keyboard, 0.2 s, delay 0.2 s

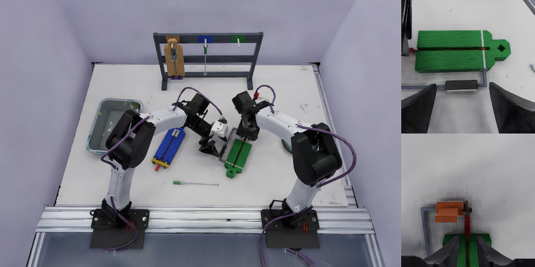R 177 921 465, 16 93 34, 91 0 -42, 26. L 74 909 412, 81 45 -39, -42 -4 -91, 72. Camera 966, -1 89 46, 100 1 0

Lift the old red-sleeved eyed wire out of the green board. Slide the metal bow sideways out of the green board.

R> d1 f6 w1 x1 L> d3 f5 s1
